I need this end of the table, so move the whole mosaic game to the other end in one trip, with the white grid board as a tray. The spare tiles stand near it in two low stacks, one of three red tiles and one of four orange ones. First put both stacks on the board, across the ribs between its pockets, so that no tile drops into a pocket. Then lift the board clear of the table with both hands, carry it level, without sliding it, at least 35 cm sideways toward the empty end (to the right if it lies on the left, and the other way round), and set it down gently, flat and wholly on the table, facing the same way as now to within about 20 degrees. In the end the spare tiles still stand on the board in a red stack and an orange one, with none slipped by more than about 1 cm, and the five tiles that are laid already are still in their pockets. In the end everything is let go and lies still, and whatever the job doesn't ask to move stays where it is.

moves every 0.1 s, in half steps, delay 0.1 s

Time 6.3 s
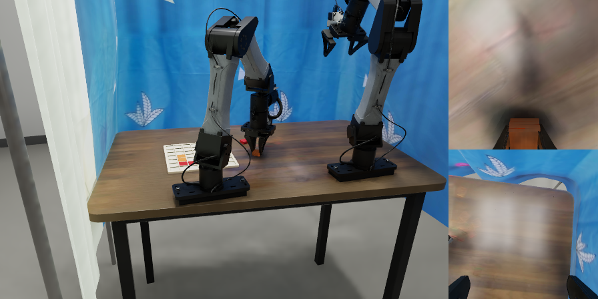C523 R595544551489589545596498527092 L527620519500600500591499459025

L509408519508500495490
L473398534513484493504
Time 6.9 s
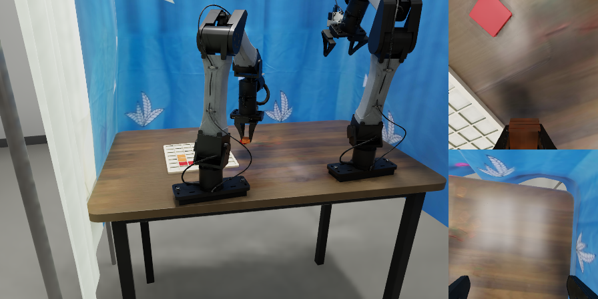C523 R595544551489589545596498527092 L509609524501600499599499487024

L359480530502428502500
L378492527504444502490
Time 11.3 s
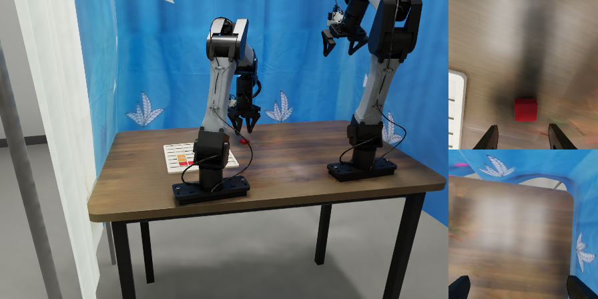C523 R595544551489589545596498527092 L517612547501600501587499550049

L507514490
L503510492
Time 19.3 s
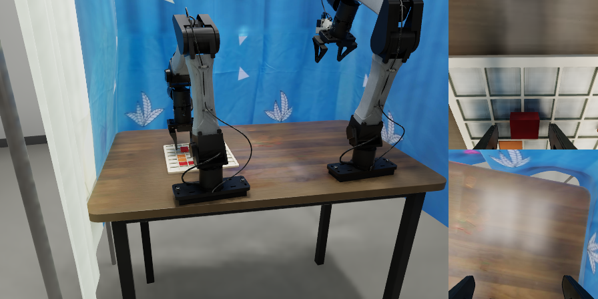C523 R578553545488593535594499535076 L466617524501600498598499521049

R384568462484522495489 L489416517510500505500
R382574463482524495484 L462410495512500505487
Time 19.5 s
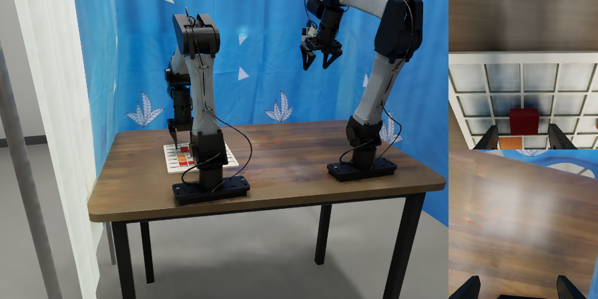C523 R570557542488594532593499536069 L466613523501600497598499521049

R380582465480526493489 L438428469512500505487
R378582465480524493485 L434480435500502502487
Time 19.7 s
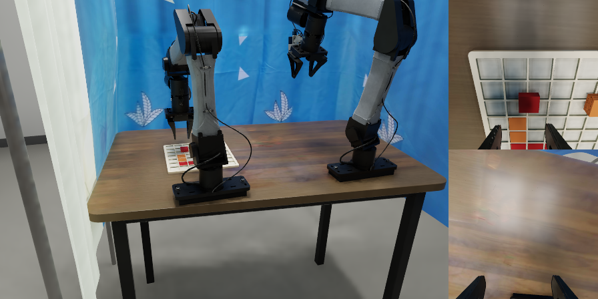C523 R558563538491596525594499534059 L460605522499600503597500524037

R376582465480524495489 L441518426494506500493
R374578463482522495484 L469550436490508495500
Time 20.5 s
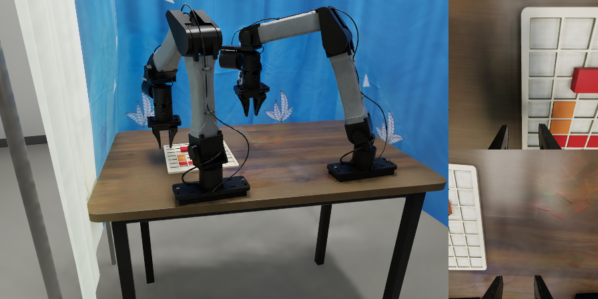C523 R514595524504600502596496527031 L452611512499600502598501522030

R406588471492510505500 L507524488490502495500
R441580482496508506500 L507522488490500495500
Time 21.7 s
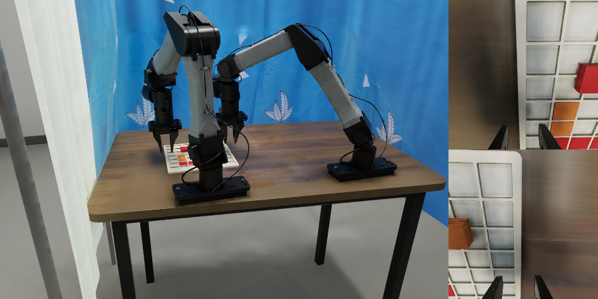C523 R504612521501600500597499523031 L453614510501600499598499521030

R500510496
R500504498
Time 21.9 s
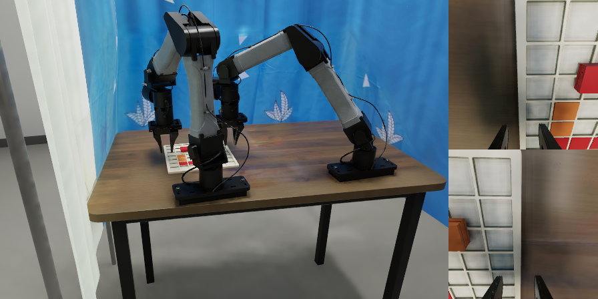C523 R504613521502600499597498523031 L453614510501600499598499521030

hold
hold
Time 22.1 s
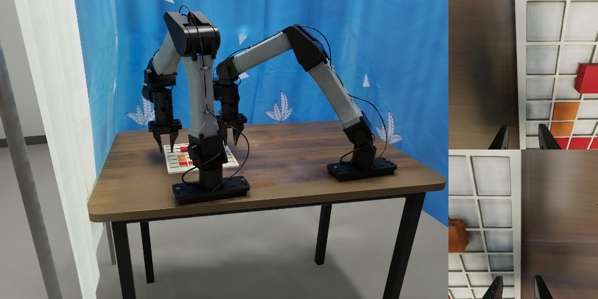C523 R504613521502600499597498523031 L453614510501600499598499521030

hold
R498506496500502500500 L498504500
R495510492500504500500 L498510498
R497520492 L498518498
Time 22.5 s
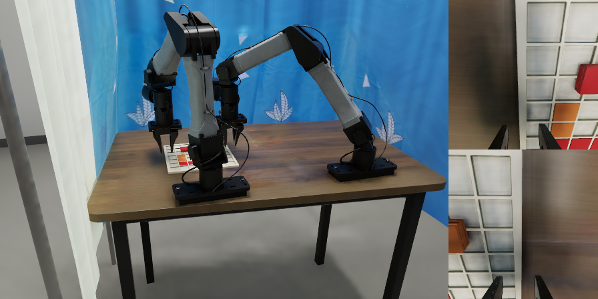C523 R504614520501600499597499522031 L453615510501600499598499521030

R500528494 L498524496
R504528498 L500522496
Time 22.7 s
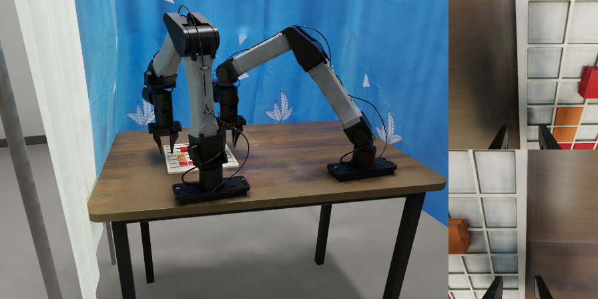C523 R503616520501600499598499522031 L453617510501600499598499521030

R504522500 L500518496
R502514500 L500512498
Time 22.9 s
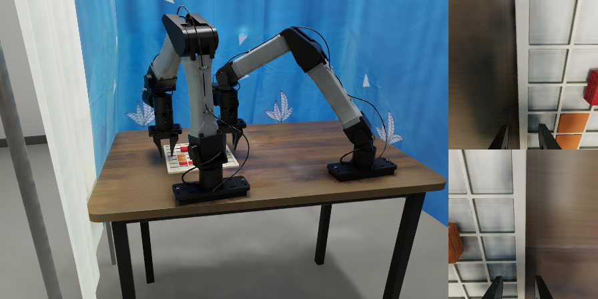C523 R504618519502600499598499522031 L453619510501600499598499521030

R502510500 L498508500
R502508500 L500504498
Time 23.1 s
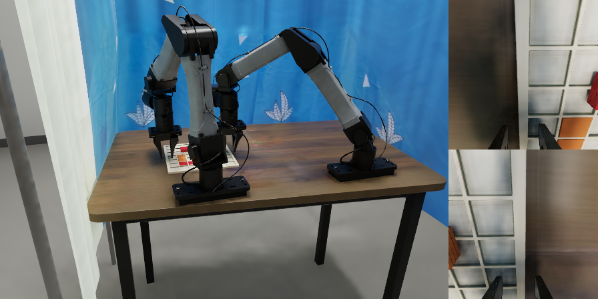C523 R504619519502600499598499521031 L453619510501600499598499521030

R502504500
R502504500 L500504498
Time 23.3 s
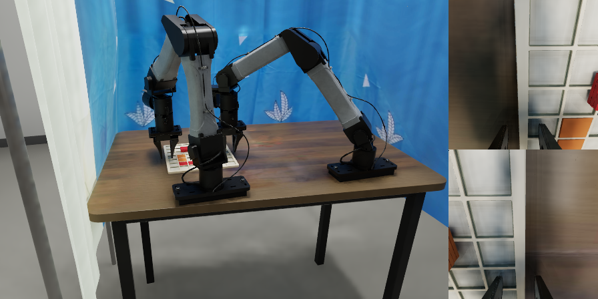C523 R504619519502600499598499521031 L453619510501600499598499521030

R502504500
R502504500
R502504500
hold
hold
R502504500
hold
hold
L500504498
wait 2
R502502500500502500469 L500504498500500500469
R502502500500502500469 L500502498498500500469
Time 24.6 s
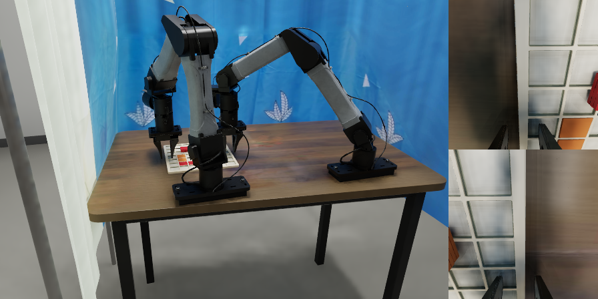C523 R503619519501600499598500521010 L453619510501600500598499521008

R508500501500502498491 L500496496498500500491
R506498500498502498494 L502496496498500500493
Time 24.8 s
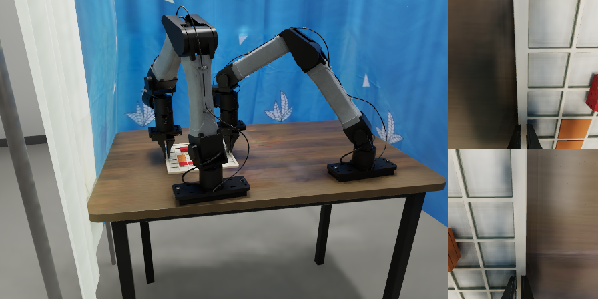C523 R503619520501600500598499521007 L453619510501600499598499521007

R506498500498500498494 L502498496498500500493
R506498500498502498494 L502498496498500500493
R506498500 L502498496
R506496500 L502496496
R506496500 L502492496
R504496500 L502490496
R500500500500500500494 L500500500
L500500500
L502498498
L502496498
L502496498
L502496498
L502496498
L502496498
L502496498
L502496498
L502496498
L502496498
L502496498
R492466503502500504494 L498462506502500502493
R483432509503500508494 L493428514506500504493
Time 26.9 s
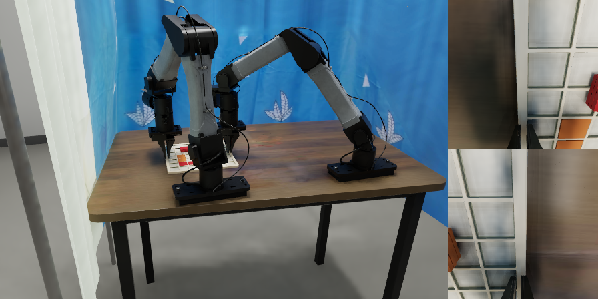C523 R503619519501600499598499522007 L453619510501600499598499521007

R503406514503500508494 L510402523508500505493
R522390530511500511494 L527384536514500507493
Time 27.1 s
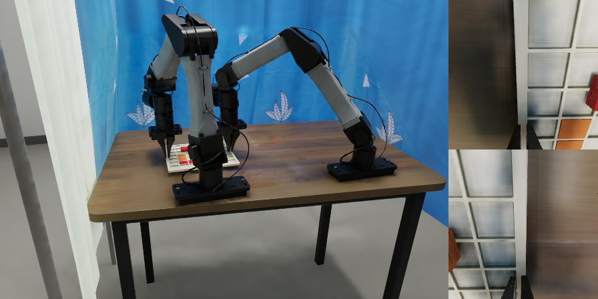C523 R504615517502600494598499522007 L453615508502600494598499521007

R567410543513500509494 L569406549516498507493
R602440554514500505494 L604438558516498505493
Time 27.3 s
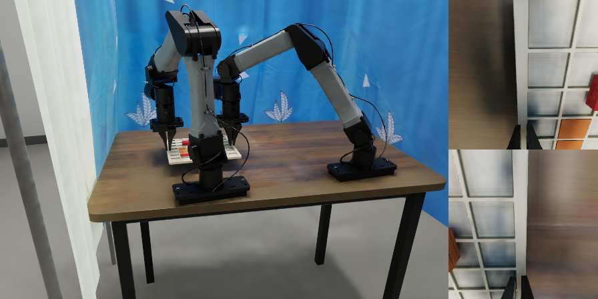C523 R511608519501600495598499520007 L460608511501600495598500519007

R628464553510498501494 L627464551510496501493
R633474550508494501494 L631470542506492500493
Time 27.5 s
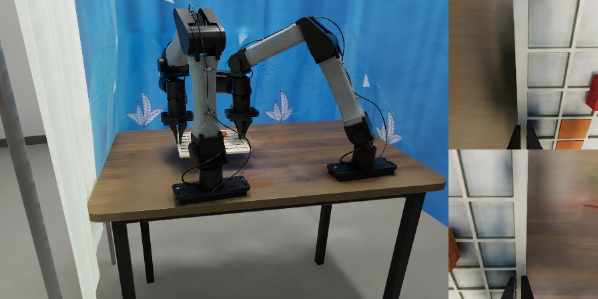C523 R519607521502600495598499519007 L468607514501600495598500517007

R633474550508492503494 L630472537508490501493
R631476552510492503494 L630472539510488501493
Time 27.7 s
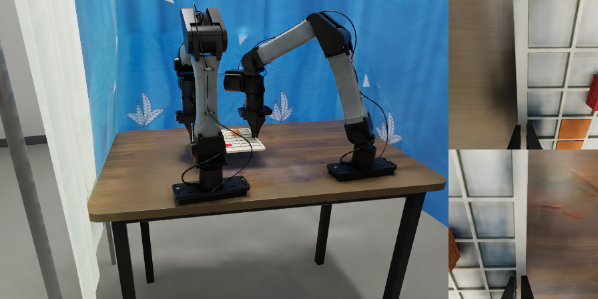C523 R531607524503600494598498518007 L480607517502600495598499517007

R627476553510492505494 L625472541510490503493
R626476555512492505494 L625470547508490503493
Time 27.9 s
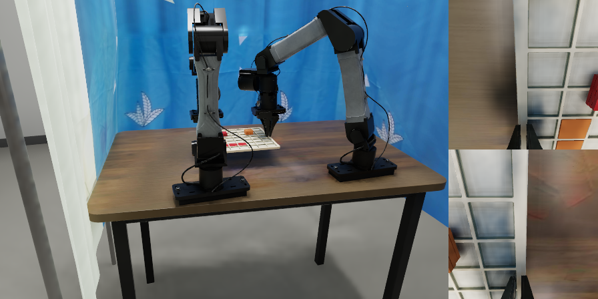C523 R541607527503600493598498519007 L491607519501600496598500518007

R628478557512494505494 L627474549508492503493
R628480553512492503494 L627476547508490503493
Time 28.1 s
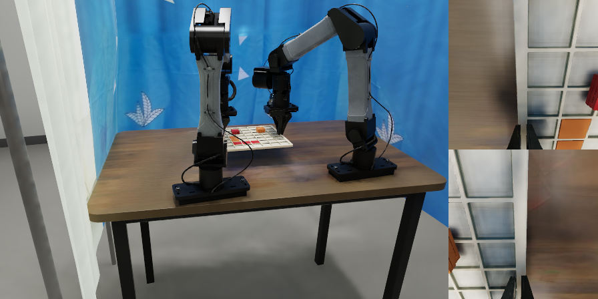C523 R552607530502600493598499519007 L501606522501600496598500518007

R628480553514492503494 L627478545506490500493
R628480553514492503494 L629478545506490500493
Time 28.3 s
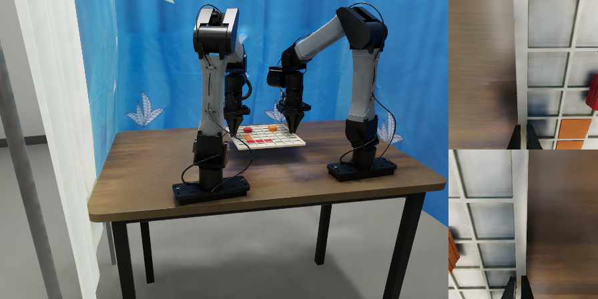C523 R566607533501600492598500518007 L515606526500600497599500517007

R628480553514490503494 L629478545506490500493
R627480553514490501494 L627478541506488500493
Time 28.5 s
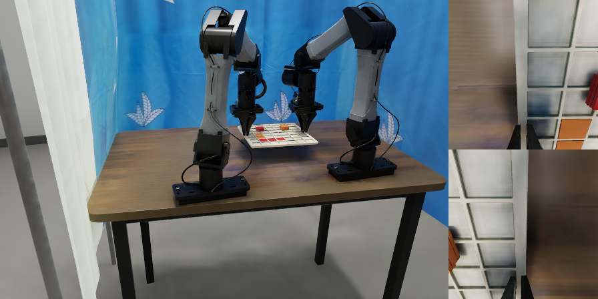C523 R574607536500600492599501517007 L523606529500600497599500516007

R615488548514488501494 L618490539506488500493
R605498546514488501494 L606500534506488500493
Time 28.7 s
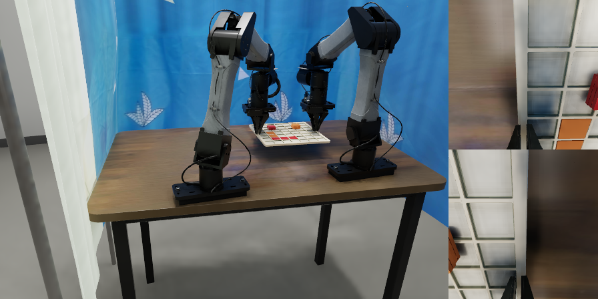C523 R584607539500600492598501517007 L533607532500600497599501517007

R574520535514490501494 L576522526504488500493
R546538529512490501494 L551540518504488500493
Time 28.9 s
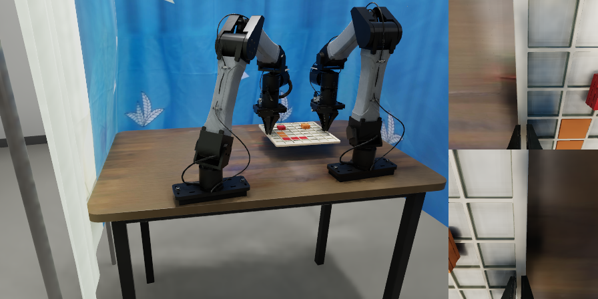C523 R592609541500600494598501517007 L541609534500600499599501516007

R521542522510490501494 L528546506500490500493
R509538515508490501494 L516542499498490500493
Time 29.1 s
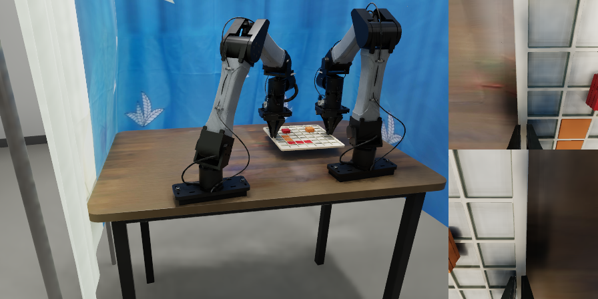C523 R594614542499600495598502518007 L543614535499600500599501517007

R505524510508490499494 L508530495498490500493
R503518510508492499494 L506522494498490500493
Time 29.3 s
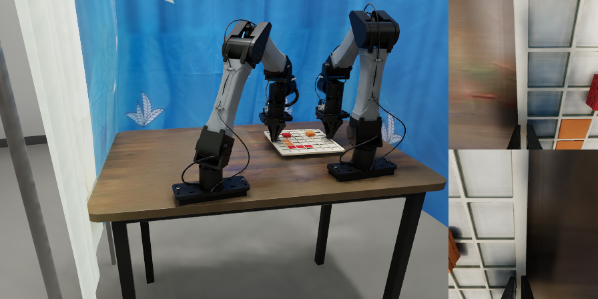C523 R594618542499600495598502518007 L543617535499600499599501517007

R503508512508492499494 L506514496500490500493
R503504512506492498494 L508510497500492500493
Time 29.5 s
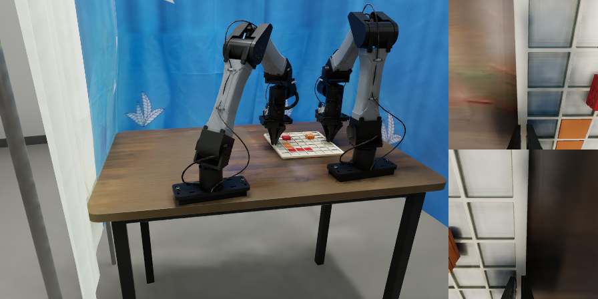C523 R594619542499600496598502518007 L543618535499600499599501517007

R501502510506492500494 L506508494498492500493
R501502510506492500494 L506506496498492500493
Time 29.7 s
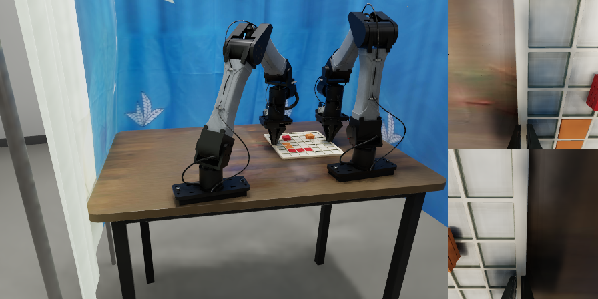C523 R594619542499600496598501518007 L543618535499600499598501517007

R501502510506492500494 L506506496498492500493
R501502510506492500494 L506506496500492500493
R501502510506492500494 L506506494500492500493
R501502510506492500494 L506506494498492500493
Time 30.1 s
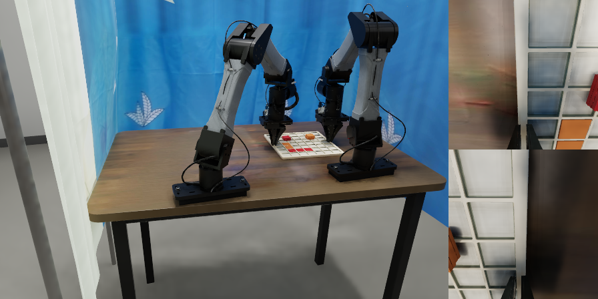C523 R594619542500600496598501518007 L543619535499600499598501518007

R501502508506492500494 L502504498498492500493
R501502508506494500494 L502504498500492500493
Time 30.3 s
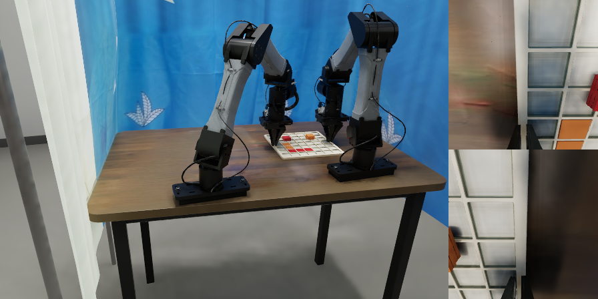C523 R594619543500600496598501519007 L543619535499600499598501518007

R501502508504494500494 L502504498500492500493
R501502508504494500494 L500502498500494502493
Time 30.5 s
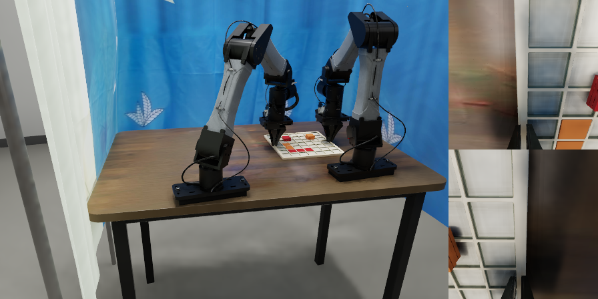C523 R594619543500600496598501519007 L543619535500600499598501519007

R501502508504494500494
R501502508504494500494
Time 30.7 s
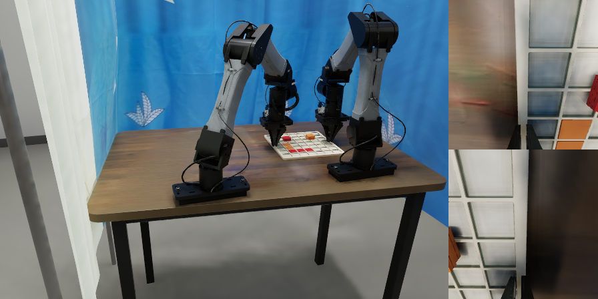C523 R594619543500600496598501519007 L544619535500600499598501519007

R501500510506494500514 L500498504500496500514
R499496514508494501506 L502496506502496500505
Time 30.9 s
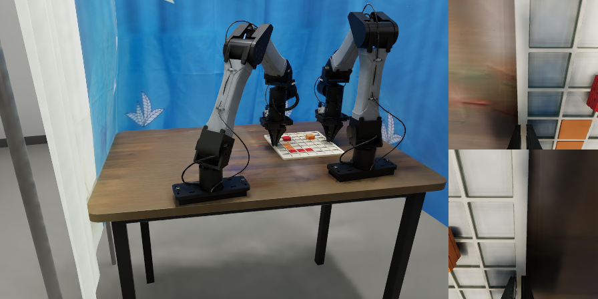C523 R594619543500600496598501519009 L543619535499600499598501521009

R501494516508494501509 L505492508504498498508
R497490518510496503500 L507488511504506496500
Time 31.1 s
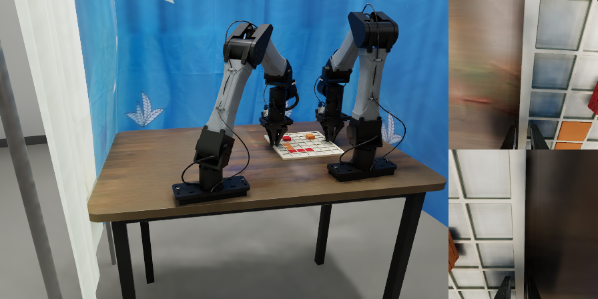C523 R595619543500600497598500519015 L544619535500600499597501526014

R496452524512496503512 L509450515506510496512
R494414530516494503510 L513412519508514495510
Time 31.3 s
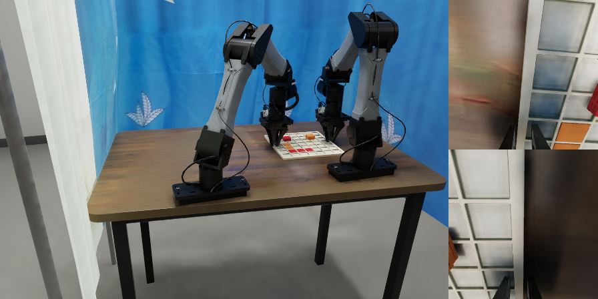C523 R595618542501600494598500519024 L543618535499600498596502528024

R494388534518494503522 L513388521510514495522
R493374548524496504518 L514378523513516493517
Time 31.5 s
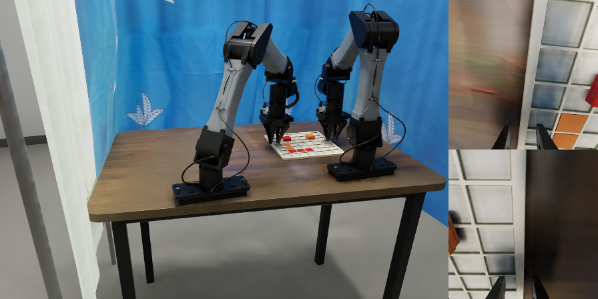C523 R595613541501600494598500519036 L544614535498600497596503528036

R493390538520496503520 L509382515513516493519
R496408526516496503512 L507388513513516493512
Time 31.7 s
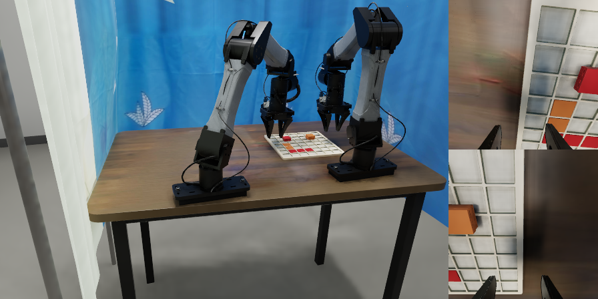C523 R595605542501600494598500519050 L544608535497600495596504528049

R497424520514496503510 L503400508511516493510
R497430518514496503505 L504410506511516493505
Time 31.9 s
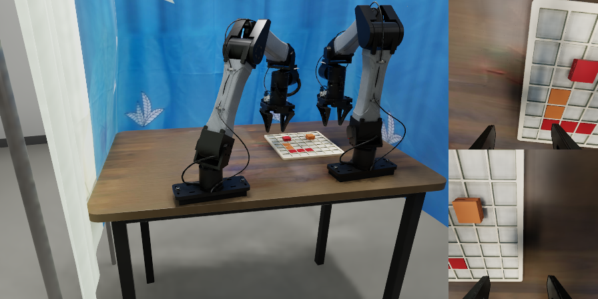C523 R595601541501600492598500519058 L543603534496600494596506528058

R494444524516496503500 L503426508511516493500
R494456526518496503500 L507438511513516491500
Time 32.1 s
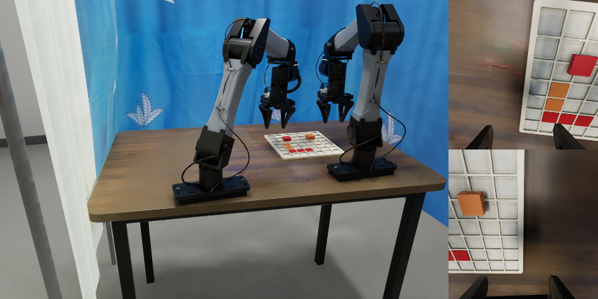C523 R595599541502600491598500519059 L543601534495600493596506528059

R494462526518496503500 L507444513515516491500
R496464524516496503500 L505448510513516491500
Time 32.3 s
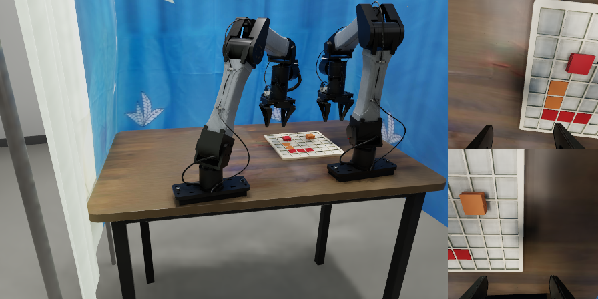C523 R595599541501600492598500519059 L543601534496600493596506528059

R496464524516496503500 L505448508513516491500
R496464526518496503500 L505448508513516491500
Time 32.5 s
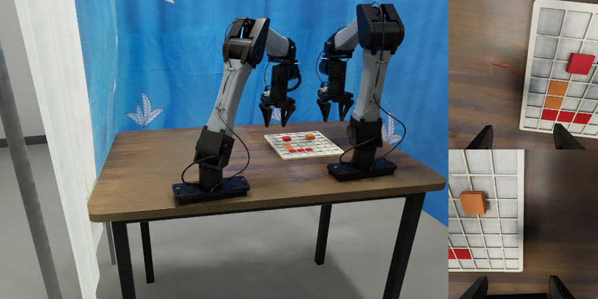C523 R595598542501600492598500519059 L543601534496600494596506528059

R497470520516496503500 L505452508513514493500
R497482510508496503500 L504468506508512495500
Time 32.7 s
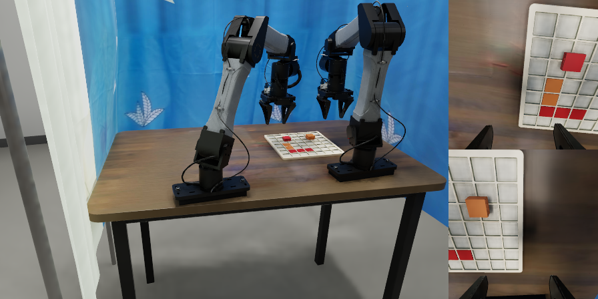C523 R595596544501600497598500520059 L544596535499600498597502526059

R498492504 L500490502502510498500
L498502500498506502500
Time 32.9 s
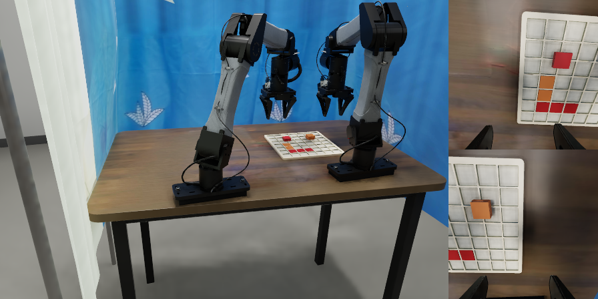C523 R595595544500600499598500521059 L544594536500600500597500523059

L500504498
L502506502
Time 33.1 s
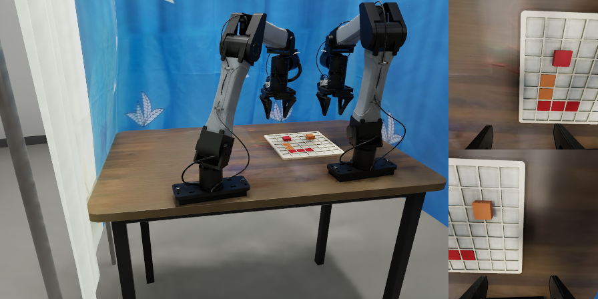C523 R595594544500600499598500522059 L544593535500600499598500521059

L500508502
L500508500
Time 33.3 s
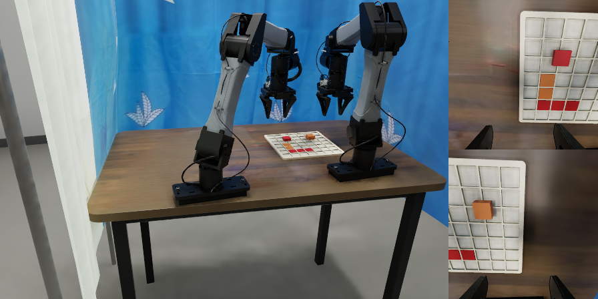C523 R595594544500600499598500522059 L544593536500600500598500521059

L500508500
L500508500
L500508500
L498508500
L498508500
L500506500
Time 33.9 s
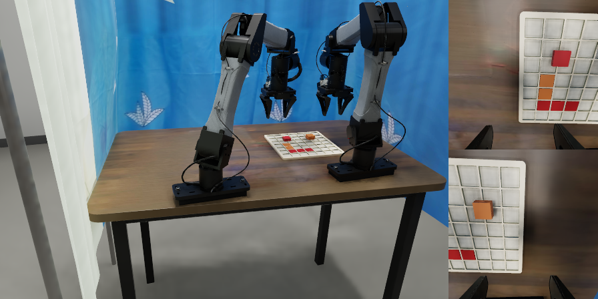C523 R595594544500600499598500522059 L544594536499600499598501521059

L500504500
hold
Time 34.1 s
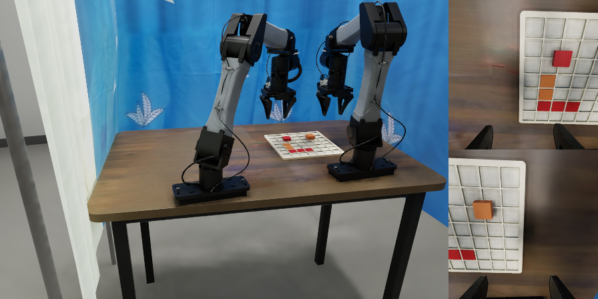C523 R595594544500600499598500522059 L544594536499600499598501521059

hold
hold
